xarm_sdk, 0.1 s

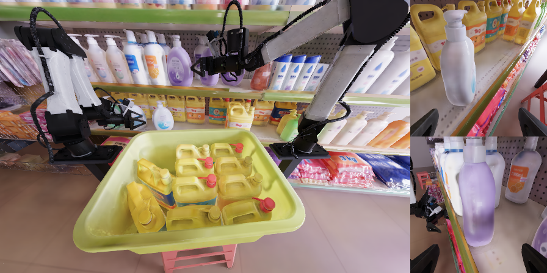R 296 -9 423, 56 82 -15, 83 -56 1, 94. L 299 338 147, 49 -82 -29, -86 -51 2, 94. Camera -326 -5 495, 79 -5 -61, -5 -100 2
right.set_servo_cartesian([296.3, -8.6, 423.5, 177.8, -81.4, 57.8])
right.set_gripper_position(850)
left.set_servo_cartesian([299.1, 338.0, 147.2, 176.2, -73.4, -55.4])
left.set_gripper_position(848)

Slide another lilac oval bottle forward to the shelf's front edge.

right.set_servo_cartesian([300.5, -47.0, 417.4, 180.3, -80.5, 43.3])
left.set_servo_cartesian([299.1, 338.0, 147.4, 176.6, -73.4, -55.8])
left.set_gripper_position(846)
